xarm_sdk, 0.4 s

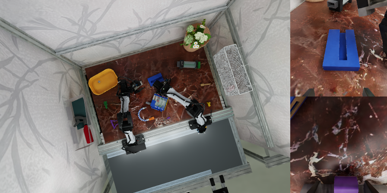R 345 -52 27, -2 2 -100, -56 -83 -1, 53. L 456 96 65, 15 -91 -39, -99 -17 1, 58. Camera 285 116 1378, 5 -1 -100, -27 -96 0
right.set_servo_cartesian([345.2, -51.8, 26.9, -179.7, 1.6, -34.2])
right.set_gripper_position(484)
left.set_servo_cartesian([456.0, 96.4, 65.5, 178.3, -67.2, -78.6])
left.set_gripper_position(527)

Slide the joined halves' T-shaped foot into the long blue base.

right.set_servo_cartesian([346.7, -56.8, 16.6, -180.1, 1.7, -34.2])
right.set_gripper_position(492)
left.set_servo_cartesian([456.1, 96.4, 65.6, 178.3, -67.2, -78.6])
